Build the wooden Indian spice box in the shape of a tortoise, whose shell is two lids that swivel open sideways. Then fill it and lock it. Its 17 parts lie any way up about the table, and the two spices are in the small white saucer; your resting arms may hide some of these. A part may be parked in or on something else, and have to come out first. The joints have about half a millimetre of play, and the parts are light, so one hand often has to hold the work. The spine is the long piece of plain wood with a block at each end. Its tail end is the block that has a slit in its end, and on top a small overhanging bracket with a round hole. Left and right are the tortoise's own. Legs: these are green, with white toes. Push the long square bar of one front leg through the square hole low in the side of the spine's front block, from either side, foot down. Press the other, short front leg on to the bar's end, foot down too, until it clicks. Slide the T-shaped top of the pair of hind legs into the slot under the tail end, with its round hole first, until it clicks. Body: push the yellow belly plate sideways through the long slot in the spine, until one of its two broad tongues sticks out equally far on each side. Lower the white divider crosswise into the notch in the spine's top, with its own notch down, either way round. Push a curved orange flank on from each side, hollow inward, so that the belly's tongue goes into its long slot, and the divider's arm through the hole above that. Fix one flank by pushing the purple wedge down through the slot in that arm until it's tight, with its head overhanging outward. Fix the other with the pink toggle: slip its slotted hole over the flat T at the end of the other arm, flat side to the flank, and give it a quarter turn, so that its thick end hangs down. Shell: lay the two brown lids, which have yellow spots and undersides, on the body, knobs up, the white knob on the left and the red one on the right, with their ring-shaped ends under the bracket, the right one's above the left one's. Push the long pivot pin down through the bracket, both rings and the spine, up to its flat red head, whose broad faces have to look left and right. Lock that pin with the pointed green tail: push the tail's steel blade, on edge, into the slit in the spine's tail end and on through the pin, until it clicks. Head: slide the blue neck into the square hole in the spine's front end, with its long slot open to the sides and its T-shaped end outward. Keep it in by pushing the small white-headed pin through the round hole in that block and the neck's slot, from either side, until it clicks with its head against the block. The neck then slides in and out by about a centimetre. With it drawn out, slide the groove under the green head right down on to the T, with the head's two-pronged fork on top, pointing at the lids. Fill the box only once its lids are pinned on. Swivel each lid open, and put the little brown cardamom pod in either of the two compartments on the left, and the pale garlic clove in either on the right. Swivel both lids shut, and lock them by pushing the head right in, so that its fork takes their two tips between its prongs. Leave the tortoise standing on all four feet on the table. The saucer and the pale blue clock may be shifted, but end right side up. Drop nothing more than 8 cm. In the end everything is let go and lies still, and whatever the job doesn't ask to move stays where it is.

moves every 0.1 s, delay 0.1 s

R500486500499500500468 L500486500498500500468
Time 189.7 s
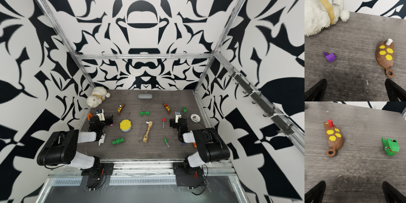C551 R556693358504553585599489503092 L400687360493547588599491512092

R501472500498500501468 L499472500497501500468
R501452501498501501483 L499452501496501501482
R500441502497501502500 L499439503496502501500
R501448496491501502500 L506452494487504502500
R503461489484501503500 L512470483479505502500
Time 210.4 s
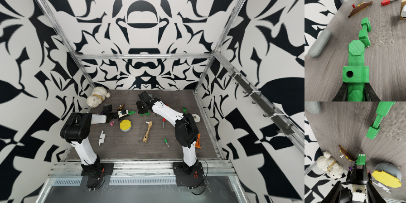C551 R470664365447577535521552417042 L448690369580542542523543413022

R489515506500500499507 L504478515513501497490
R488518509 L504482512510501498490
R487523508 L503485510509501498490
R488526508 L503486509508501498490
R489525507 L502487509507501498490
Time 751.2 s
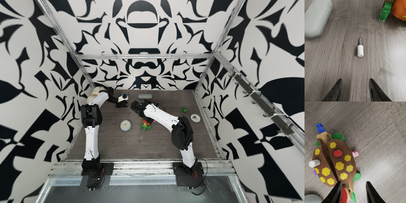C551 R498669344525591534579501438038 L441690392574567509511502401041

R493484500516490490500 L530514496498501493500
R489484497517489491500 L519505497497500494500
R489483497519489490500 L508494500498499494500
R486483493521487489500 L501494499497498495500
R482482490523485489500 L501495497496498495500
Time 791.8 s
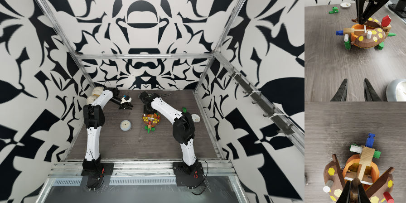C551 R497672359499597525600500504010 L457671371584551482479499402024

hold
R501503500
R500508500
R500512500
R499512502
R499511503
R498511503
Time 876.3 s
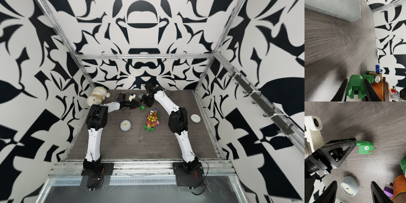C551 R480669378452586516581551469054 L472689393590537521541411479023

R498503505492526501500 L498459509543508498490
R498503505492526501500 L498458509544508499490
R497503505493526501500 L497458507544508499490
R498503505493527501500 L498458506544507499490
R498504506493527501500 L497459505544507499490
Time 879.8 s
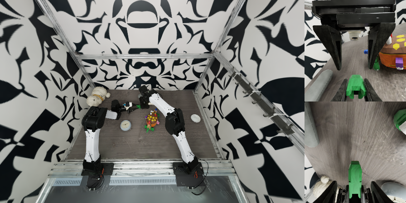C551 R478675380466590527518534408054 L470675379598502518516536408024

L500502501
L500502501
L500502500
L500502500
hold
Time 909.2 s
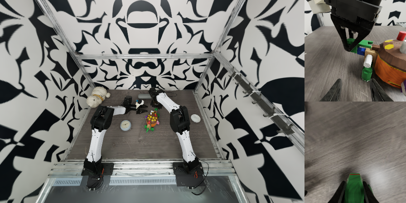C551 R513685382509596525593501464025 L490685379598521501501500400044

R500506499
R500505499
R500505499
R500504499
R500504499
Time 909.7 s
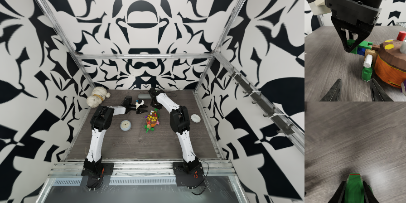C551 R513686382509596525593501464025 L490685379598521501501500400044

R501503499
R500503499
R500502499
R500502499
R500502499
R500502499
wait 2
R500503500499501499490
R500504500
R500503500
R500502501
hold
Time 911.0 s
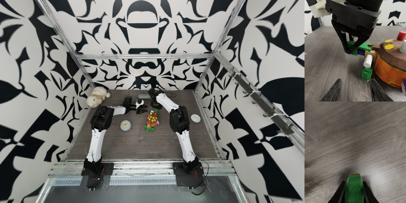C551 R513687382509596525593500464025 L490685379598521501501500400044

hold
R500499501
R500496500
R500496500
R500496501
R500496501
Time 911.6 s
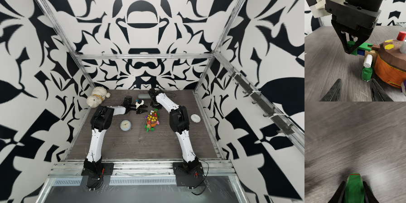C551 R513687382510596524593500463025 L490685379598521501501500400044

R500496500
R500496501500501500521
R500496501500501500521
R500496501500500500519
R499494503
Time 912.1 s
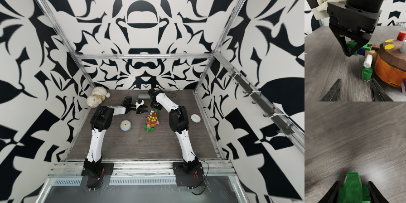C551 R514687381511597521593497463045 L490685379598521501501500400044

R498493504503500502500
R498493504503500502500
R497481501503500502500
R496468497
R496455497501500504500
R498446497500500507500
R502458502497500513500
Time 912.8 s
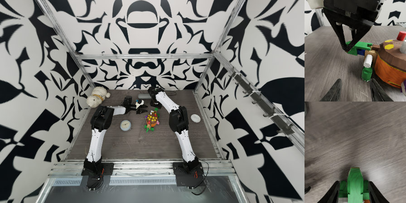C551 R512676383508596526593502463045 L490685379598521501501500400044

R506478505492498517500
R509501509489497520500
R510515513489495522500
R506527513490493523500
R500530516494491524500
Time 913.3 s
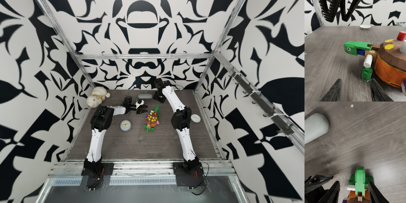C551 R516670389486597521589522460045 L490685379598521501501500400044

R494524513497492519500
R494525512499492517460
R494524512501493516460
R497524511502493515475
R497517511504494514500
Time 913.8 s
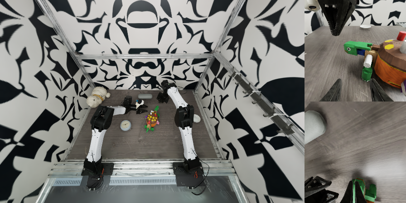C551 R518681392468594515586535462000 L490685379598521501501500400044

R499508512505495512500
R497502507505496510500
R494498503505496509500
R494499497504496508500
R495493496506496508500
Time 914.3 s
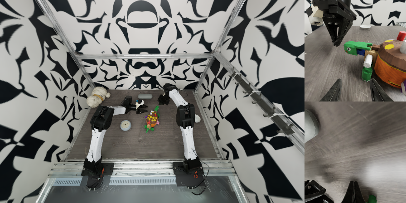C551 R518689392460591513583541463000 L490685379598521501501500400044

R495485498508496508500
R496480502509497508500
R496479505509497507500
R497481505507497506500
R498483504506497505500
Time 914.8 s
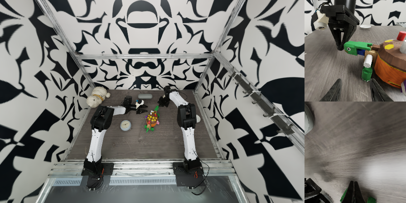C551 R517690391457589514582545464000 L490685379598521501501500400044

R499483503505497505500
R499483503505498504500
R499484502505498504500
R499485501504498503500
R499489501503498502500
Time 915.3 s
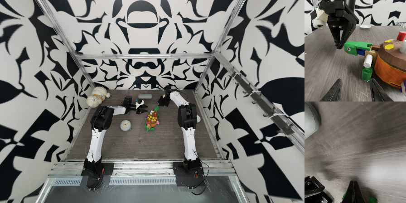C551 R517687391454587517581549467000 L490685379598521501501500400044

R499495501
hold
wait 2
R498501498
R496501495
R495501493
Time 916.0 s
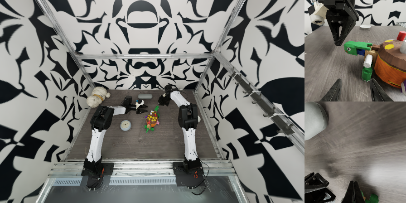C551 R517686392453586518581550469000 L490685379598521501501500400044

R495500492
R496498493
R495499493
R494499493
R494500493
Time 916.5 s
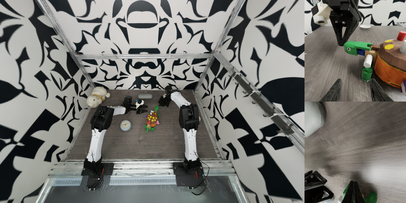C551 R517686389453586518581550469000 L490685379598521501501500400044

R494500493
R494500491
R494501492
R495502493
R496503495
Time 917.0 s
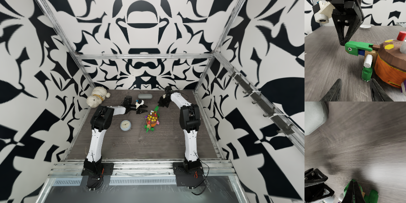C551 R516685388452586519580551470000 L490685379598521501501500400044

R497504495
R497504495497501499500
R497504495
R497503495
R497503495
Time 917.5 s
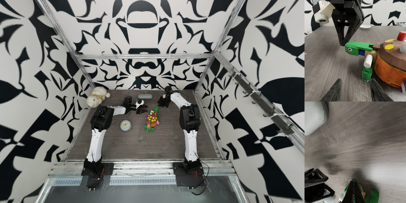C551 R516685388453586519580551469000 L490685379598521501501500400044

R498503495
R498503496
R498503496
R498503496
R499503496
R499502497
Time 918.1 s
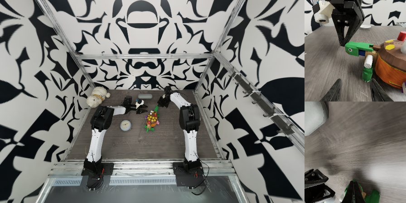C551 R515685388453586519580551469000 L490685379598521501501500400044

R499502498
R499502498
R500502498
R500502498
R500502498
R500502499
R500502499
R500502499
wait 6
R498501498
R496502496500499501500
R497502497
R497502497
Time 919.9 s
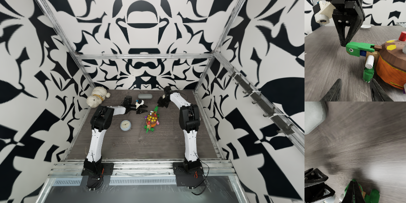C551 R515685387453586518580551469000 L490685379598521501501500400044

R498501497
R498501497
R498501497
R498501497
R499501497
R499500498
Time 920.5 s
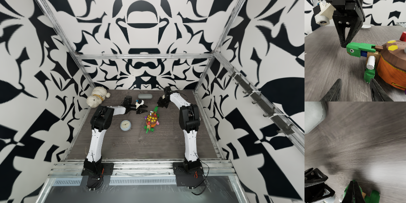C551 R515686387452586518580551469000 L490685379598521501501500400044

R500498498
R501497500
R501497500
R501497500
R501497500
R501497501
R501497501
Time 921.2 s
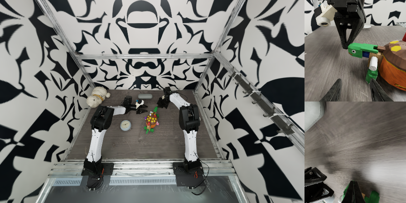C551 R514686386452586517580551469000 L490685379598521501501500400044

R501497502
R501497502
R501497502
R501497503
R501497503
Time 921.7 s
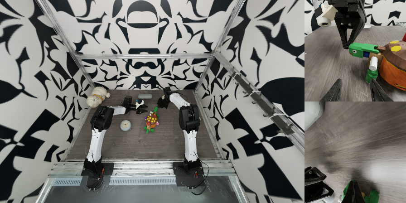C551 R514686385452586516581550469000 L490685379598521501501500400044

R501497504
R501498504
R499498502
R498498501502499499500
R497498500
R497498500502498499500
R498499500
R498499500502498499500
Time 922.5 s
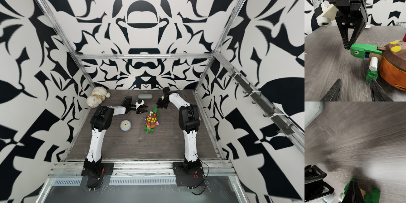C551 R513686384452587516581550469000 L490685379598521501501500400044

hold
hold
hold
hold
R507493507
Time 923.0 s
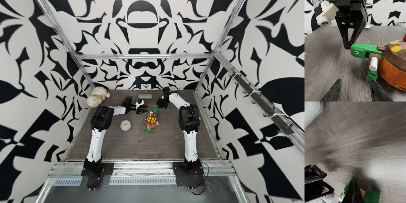C551 R513686384453587516582550470000 L490685379598521501501500400044

R514487513
R522473510
R526467505
R530474499498502500540
R527474497498502500540
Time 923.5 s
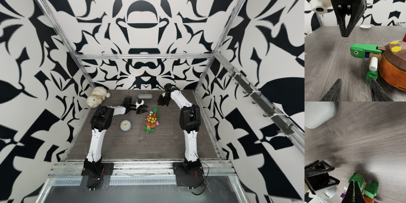C551 R517677385453587515583549472014 L490685379598521501501500400044

R517478500501501501540
R510483503502500501520
R507490505503501501513
R506494508503501501500
R506495509503502501500
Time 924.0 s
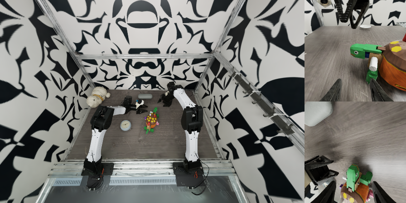C551 R520673382453588513583548472058 L490685379598521501501500400044

R506494509503502501500
R506495509503502501500
R504495508503501501500
R502497506
R499499504
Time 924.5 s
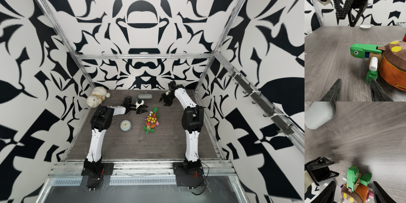C551 R522671384453587515582549471058 L490685379598521501501500400044

R499500502
R499502501
hold
R500502500
R500502499
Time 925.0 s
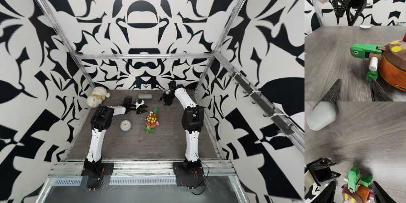C551 R522671385452586516582550472058 L490685379598521501501500400044

R500502499
R500502499
R500502499
R500502499
R500502499
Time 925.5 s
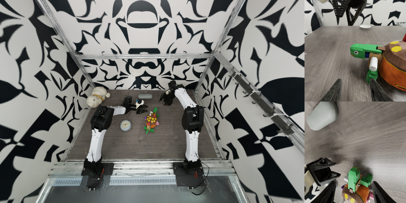C551 R522671385452586516582550472058 L490685379598521501501500400044

R500502499
R500502499
R500502499
R500502499
R500502499
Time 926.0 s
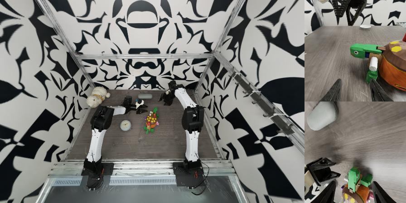C551 R522671385452586516582550472058 L490685379598521501501500400044

R500502499
hold
R500502499
R500502499
R500502499
done
